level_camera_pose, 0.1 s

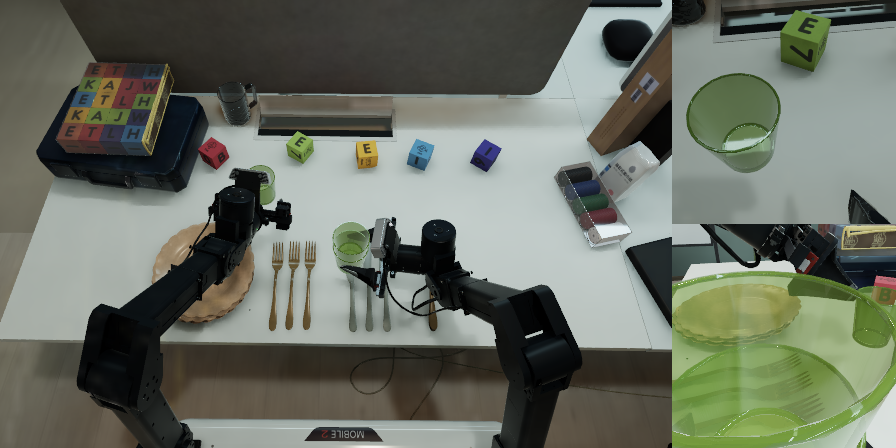R 24 845 388, -97 15 20, 21 1 98, 67. L -172 841 510, 11 56 82, 99 2 -15, 87. Camera 958, -1 88 47, 100 1 0
R506711347403515520521501598067 L457710378511556582599502485087

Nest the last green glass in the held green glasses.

R506711347403515520521501598026 L453711381502549587600500498088
